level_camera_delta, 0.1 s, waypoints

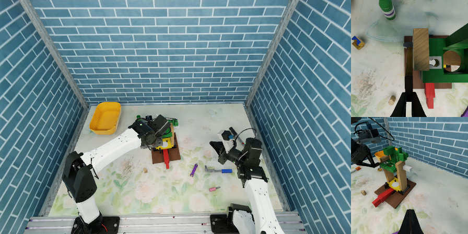R 168 687 411, -69 27 67, 70 2 72, 0. L -116 743 459, -8 88 46, 99 0 16, 9. Camera 914, 0 77 64, 100 0 0

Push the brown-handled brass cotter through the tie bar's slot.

R499500500499500501500 L498501512500500500491
